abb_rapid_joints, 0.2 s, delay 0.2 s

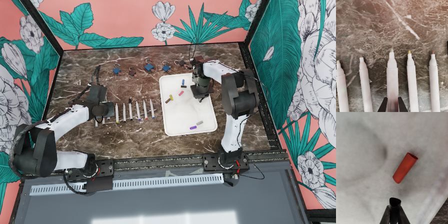R joints 14 109 75 -58 0 3, 323 -228 33, -4 -1 -100, 18 -98 0, 10. L joints -21 74 35 -25 -6 -20, 276 239 48, 45 -2 -89, 7 -100 5, 11. Camera -193 -45 888, 47 -1 -88, -6 -100 -2
T_ROB_R: MoveAbsJ [14.5,109.1,74.8,-58.2,0.3,2.7], vmax, fine, tool0;
T_ROB_R: g_MoveTo 10.1;
T_ROB_L: MoveAbsJ [-20.7,73.6,35.3,-25.0,-6.4,-20.0], vmax, fine, tool0;
T_ROB_L: g_MoveTo 11.1;

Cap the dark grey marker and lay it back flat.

T_ROB_R: MoveAbsJ [14.9,106.8,75.7,-59.4,0.7,-58.5], vmax, fine, tool0;
T_ROB_R: g_MoveTo 0.0;
T_ROB_L: MoveAbsJ [-20.6,77.4,45.7,-35.2,13.4,-9.8], vmax, fine, tool0;
T_ROB_L: g_MoveTo 0.0;
